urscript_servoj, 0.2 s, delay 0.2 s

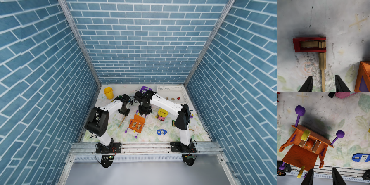R joints 53 117 113 -84 -6 50, 222 22 153, -8 9 -99, 4 -99 -9, 33. L joints -21 94 60 -49 1 5, 282 192 52, 11 -6 -99, -45 -89 1, 38. Camera -138 74 864, 65 -1 -76, -1 -100 1
servoj([0.9172, 2.0356, 1.9654, -1.4732, -0.1023, 0.8712]) # right
rq_move(163) # right
servoj([-0.3740, 1.6482, 1.0526, -0.8531, 0.0217, 0.0934]) # left
rq_move(149) # left

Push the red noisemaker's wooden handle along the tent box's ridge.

servoj([0.7843, 2.0629, 1.9681, -1.5091, -0.2085, 1.0583]) # right
servoj([-0.3788, 1.6438, 1.0503, -0.8391, 0.0125, 0.0783]) # left
